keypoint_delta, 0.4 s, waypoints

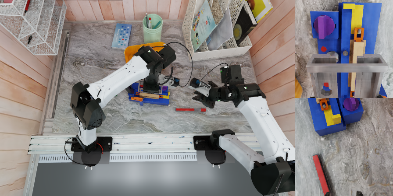R 217 682 227, -52 82 22, 38 0 92, 26. L 18 674 272, 5 100 2, -11 2 -99, 58. Camera 808, -1 95 30, 100 1 0

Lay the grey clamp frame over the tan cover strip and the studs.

R500500500500500500500500500 L514536483486499502487502489
